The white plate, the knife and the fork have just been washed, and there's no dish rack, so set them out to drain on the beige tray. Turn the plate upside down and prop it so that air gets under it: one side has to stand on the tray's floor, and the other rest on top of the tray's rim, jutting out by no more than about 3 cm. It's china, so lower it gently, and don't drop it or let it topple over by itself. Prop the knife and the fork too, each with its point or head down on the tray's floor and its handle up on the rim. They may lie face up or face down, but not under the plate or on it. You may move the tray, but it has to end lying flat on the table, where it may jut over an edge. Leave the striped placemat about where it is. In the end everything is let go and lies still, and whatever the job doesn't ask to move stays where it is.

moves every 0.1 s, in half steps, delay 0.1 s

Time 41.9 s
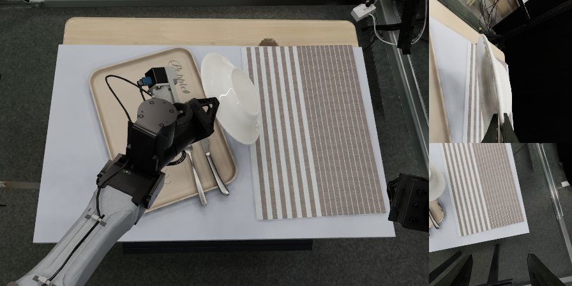C570 R581638282508588547599500483062 L507662329558537572545411510006

L445518511461484448494
L431526514480498471494
L424544506487506485494
L432566494486514493494
L445570487486518495494
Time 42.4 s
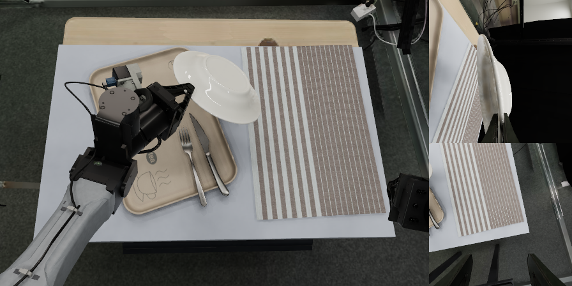C570 R581638282508588547599500483062 L492659335560530574522405521006

L445572489490522497494
L443578491490524497494
L448588493488522497494
L446602493484522499494
L446604493484524497494
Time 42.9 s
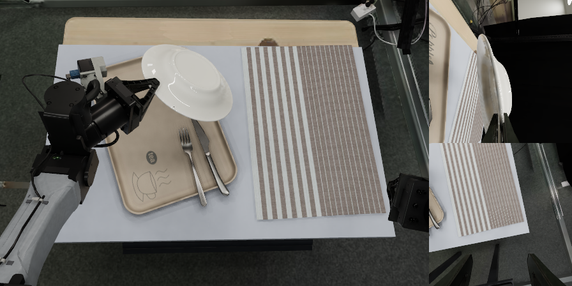C570 R581638282508588547599500483062 L476660337566525571521403514006

L450596493486524497494
L448586497488524495494
L446574501492526494494
L450562501494526494494
L446560499494526494494
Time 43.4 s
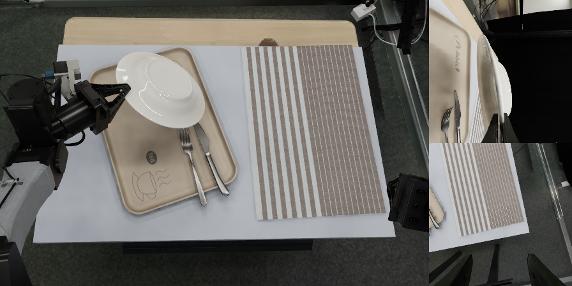C570 R581638282508588547599500483062 L460669339572525565522403513006

L448562497494526492494
L452564497495526490494
L462566494493524490494
L475568491491524490494
L487564489493522488494
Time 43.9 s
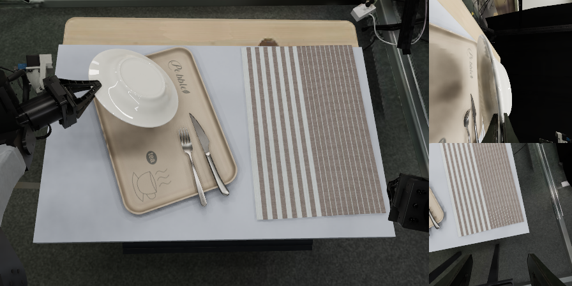C570 R581638282508588547599500483062 L446674342576524560523403510006

L493560488493520488494
L501554484489518489494
L507556484487516489494
L513558483489514487494
L515564483487512487494
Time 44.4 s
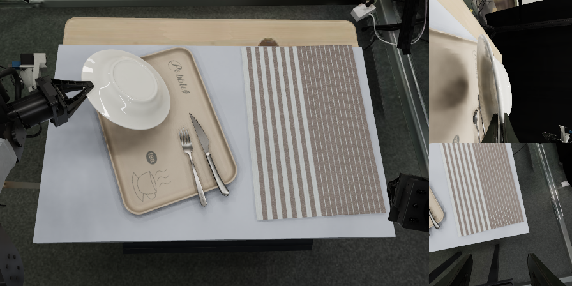C570 R581638282508588547599500483062 L443676343578523558525403505006

L513568481483512485494
L515574477481512485494
L513574477481512485494
L513568477481510485494
L515560477483510485494
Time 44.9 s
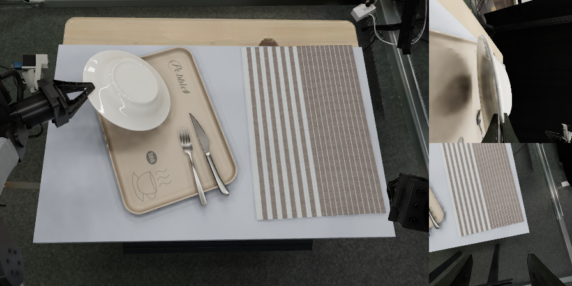C570 R581638282508588547599500483062 L443678344579523557525403504006

L515558477481510485494
L517560475479510483494
L517560475479510483494
L517560475479510483494
L515556477479508485494
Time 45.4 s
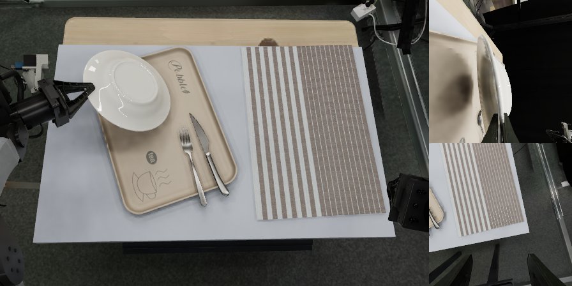C570 R581638282508588547599500483062 L444680343580522556524403504006

L511540479483506489494
L507520486490504493494
L506512492494502496494
L504510496
L502510498
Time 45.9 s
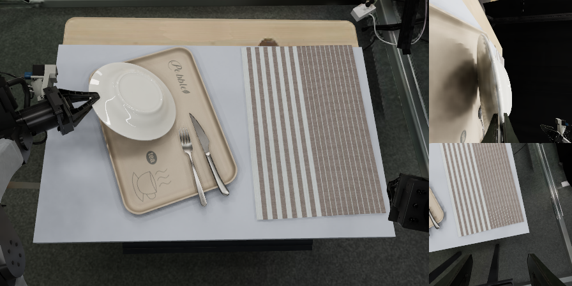C570 R581638282508588547599500483062 L445684341583521552519402508006

L500508500
L500508500
L500508500
L500508502
L500506502
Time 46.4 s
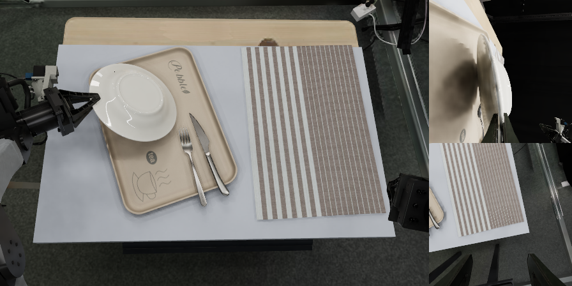C570 R581638282508588547599500483063 L445684340583520552518402509006

L500506502
L500506502
L500506502
L498506502
L498506502
L498506502
L498506502
L498506500
L498506500498498502514
L496508500
L494510500500498506508
L492502500503498510500
L488500501505498514507
L484498503509500518508
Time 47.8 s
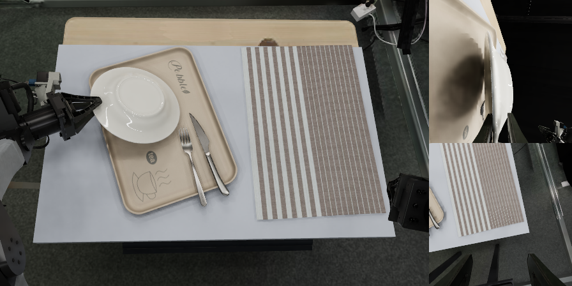C570 R581638282508588547599500483063 L445689339583525550518403518021

L478500509513500521513
L475498515517500523510
L473498518517500525514
L473498518517502525509
L473498520517502525512
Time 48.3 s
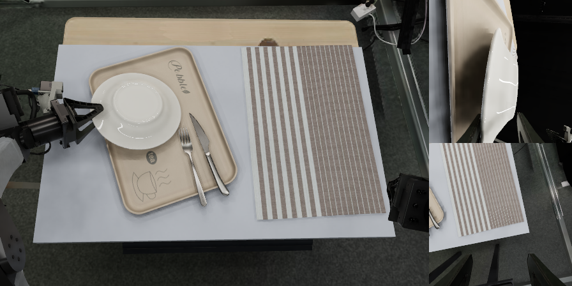C570 R581638282508588547599500483063 L444696336581534548526406524043

L473500522517502525509
L475498519517500523511
L475496519517500521506
L479494519515500517505
L477502519513498517500
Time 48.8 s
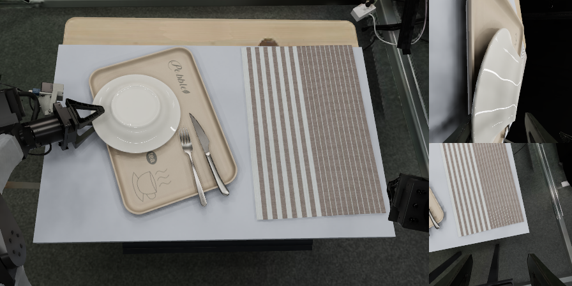C570 R581638282508588547599500483063 L443700336579539547533408521057

L477504517511498515500
L477512517509498514500
L477518517507496514500
L477520515507496514500
L479524513505496514500
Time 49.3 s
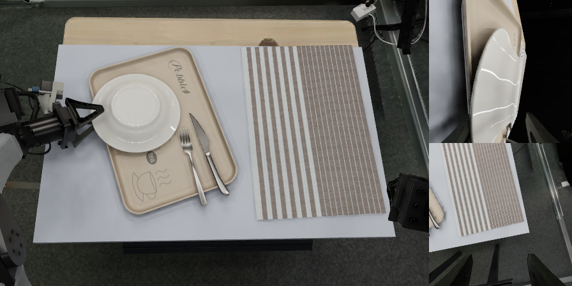C570 R581638282508588547599500483063 L443700337579538547534408518058

L479530513505496514500
L479530513505496514500
L479528513503494516500
L481528513503494516500
L481528513503494516500
